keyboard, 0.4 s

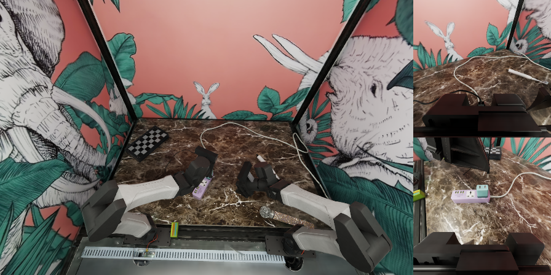R 168 794 347, -67 65 36, 48 2 88, 36. L 27 706 431, 44 37 82, 88 1 -48, 12. Camera 852, 1 76 65, 100 -1 0

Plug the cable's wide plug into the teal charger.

R> x1 L> a2 f10 s3 k2 j1 x12
